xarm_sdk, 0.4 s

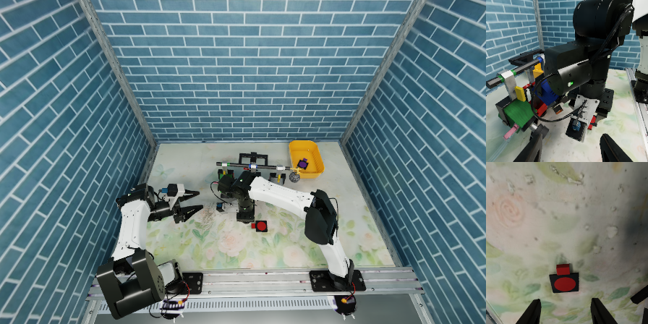R 223 34 96, 0 -6 -100, 100 -8 1, 47. L 217 209 247, 33 -94 -12, -94 -34 1, 55. Camera -127 61 877, 64 -2 -77, -2 -100 1
right.set_servo_cartesian([222.9, 34.3, 95.9, 179.6, 3.2, 85.5])
right.set_gripper_position(433)
left.set_servo_cartesian([216.9, 209.3, 247.4, 176.9, -83.2, -67.2])
left.set_gripper_position(507)

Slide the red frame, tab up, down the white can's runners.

right.set_servo_cartesian([216.3, 15.3, 66.7, 180.2, 11.6, 89.2])
right.set_gripper_position(423)
left.set_servo_cartesian([217.0, 209.4, 247.6, 177.8, -83.2, -68.1])
left.set_gripper_position(506)
